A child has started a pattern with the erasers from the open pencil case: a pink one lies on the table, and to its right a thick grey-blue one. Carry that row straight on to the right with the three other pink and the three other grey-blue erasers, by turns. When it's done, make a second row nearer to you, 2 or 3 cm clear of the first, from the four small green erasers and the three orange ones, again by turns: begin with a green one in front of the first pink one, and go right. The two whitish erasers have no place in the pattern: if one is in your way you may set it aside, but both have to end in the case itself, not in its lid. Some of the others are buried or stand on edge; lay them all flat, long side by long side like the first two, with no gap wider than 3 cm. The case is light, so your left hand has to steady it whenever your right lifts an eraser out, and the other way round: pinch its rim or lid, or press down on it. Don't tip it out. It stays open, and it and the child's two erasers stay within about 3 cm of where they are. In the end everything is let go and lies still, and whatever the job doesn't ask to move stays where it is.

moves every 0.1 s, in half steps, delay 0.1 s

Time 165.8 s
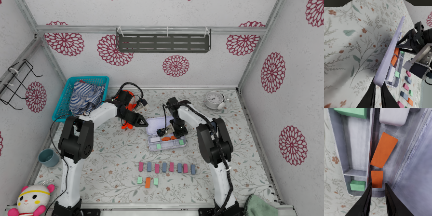C549 R520710380502600501471499596028 L480700390572570502554447435011

R497512493492498501500
R497512493492498501500
R497512493493498503500
R497510493494498502500
R497510493494498502500
R497510493494498502500
R497510493493498503500
R497512493493498503500
R497510493494498502500
R497510493494498502500
R497510493494498502500
R497510493493498503500
R497510493494498502500
R497510493494498502500
R497510493494498502500
R497510493494498502500
R497510493494498502482
R497508493494498502482
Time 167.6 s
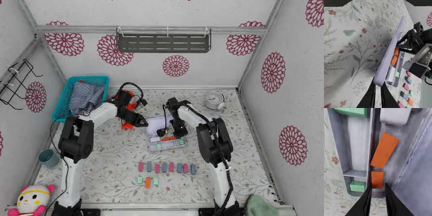C549 R520710380502600501471500596021 L480700390572570502554447435011

R497510493494498502489
R497508493494500502491
R497508493494500502491
R497508493494500502491
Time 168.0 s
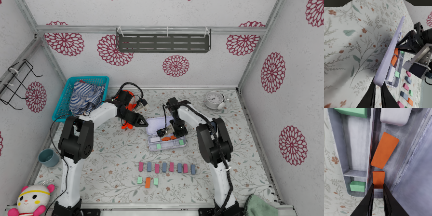C549 R520710380502600501470500596019 L480700390572570502554447435011

R495490498497500503490
R493472503500500504490
R493452503
R493432503
R491416489502510504490
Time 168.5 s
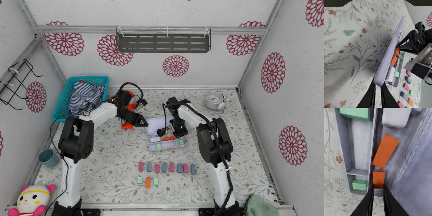C549 R520707380501600500470501596019 L480700390572570502554447435011

R490408472499522503490
R485414439498546501490
R475414421501568502490
R470430409503584503490
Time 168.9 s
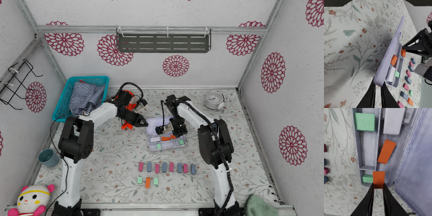C549 R518700374502600497485503599019 L480700390572570502554447435011

R473452401503594503490
R474472404503598503490
R471478412506602504490
R466478421509602505490
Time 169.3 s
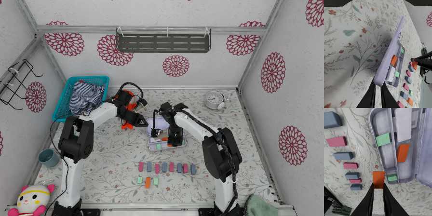C549 R515697356504600494526505597019 L480700390572570502554447435011

R463476424511604506490
R463474424511606506490
R465476424511606506490
R465476424512606508490
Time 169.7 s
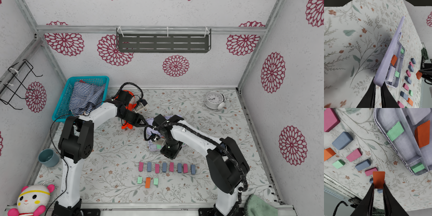C549 R510697341504600494565502576019 L480700390572570502554447435011

R465480424510608509490
R464482426510608509490
R461486430511608511490
R459502435509604511490
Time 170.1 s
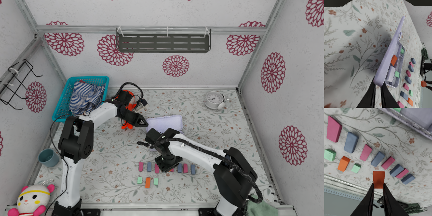C549 R506696326503600496592499539019 L480700390572570502554447435011

R459516439510598513490
R466532462510580513490
R472540479510562513490
R477536497509542511490
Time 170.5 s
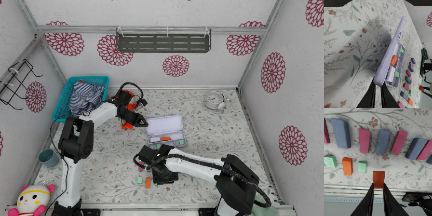C549 R503703315503600496600497504019 L480700390572570502554447435011

R479532507507528512490
R482528508506516508490
R487528505504508505490
R489522505503504503490
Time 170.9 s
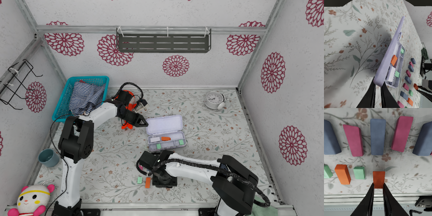C549 R502709315501600497600499493019 L480700390572570502554447435011

R491514504
R492504506503502503490
R492500506
R492500506
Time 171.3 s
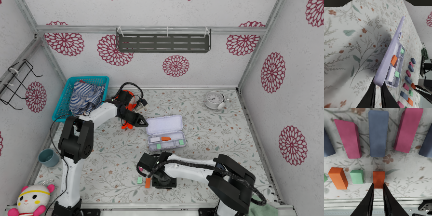C549 R502711315501600497600499493019 L480700390572570502554447435011

R492498506
R492498506503502503490
R492496506504502505490
R492496506504502505490
R492496506
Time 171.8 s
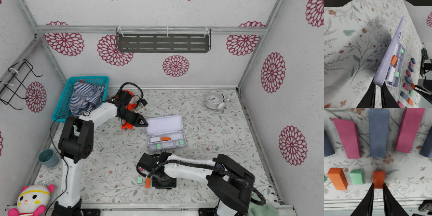C549 R502711315501600497600499493019 L480700390572570502554447435011

R493496505
R493496505
R494496507
R493496505
R493496505
R493496505
R493496505
R493496505
R496496506
R498496505
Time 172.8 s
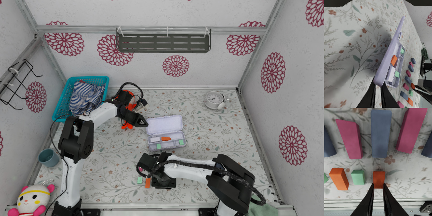C549 R501711315500600498600500493019 L480700390572570502554447435011

R499496503
R499496503
R499496503
R499496503
R499496503
R499496503
R499496503
R499496503500500500514
R499496503500500500514
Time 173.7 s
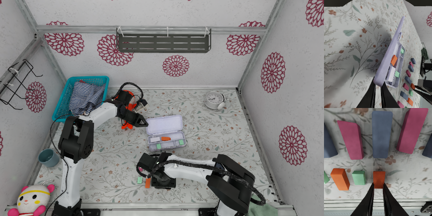C549 R501711315499600498600500493021 L480700390572570502554447435011

R498496501500500500511
R498496501
R498496501
R498496501
R493478503503500503500
R488458507505500507500
R486432508503500507500
